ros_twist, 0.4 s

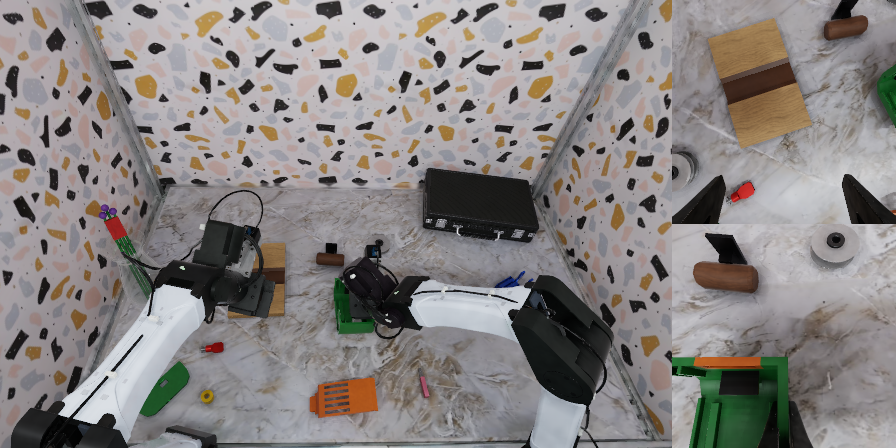R 340 -14 70, 63 8 -77, 6 -100 -5, 6. L 292 235 158, 51 -14 -85, -26 -97 1, 88. Camera -136 88 848, 66 -4 -75, -2 -100 3

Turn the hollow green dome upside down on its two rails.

right_twist: {linear: {x: 0.000, y: 0.001, z: -0.003}, angular: {x: 0.01, y: 0.02, z: 0.01}}
right_gripper: {position: 0.000}
left_twist: {linear: {x: -0.001, y: 0.000, z: 0.000}, angular: {x: 0.01, y: 0.02, z: 0.02}}
left_gripper: {position: 0.088}
